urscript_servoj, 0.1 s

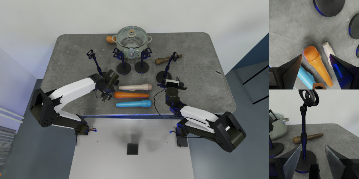R joints 37 59 10 38 47 7, 298 -242 160, 97 -19 -15, -19 -98 1, 52. L joints -42 79 52 -45 -11 -104, 236 128 97, 32 -7 -94, 84 -43 32, 61. Camera -175 -23 888, 47 1 -88, 1 -100 -1
servoj([0.6511, 1.0237, 0.1754, 0.6692, 0.8219, 0.1158]) # right
rq_move(103) # right
servoj([-0.7384, 1.3705, 0.9144, -0.7940, -0.1892, -1.8097]) # left
rq_move(78) # left

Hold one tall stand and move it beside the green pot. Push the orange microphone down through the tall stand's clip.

servoj([0.6845, 1.1380, 0.2241, 0.7749, 0.8988, 0.1014]) # right
rq_move(104) # right
servoj([-0.7172, 1.4453, 0.9827, -0.8280, -0.0654, -1.9327]) # left
rq_move(80) # left
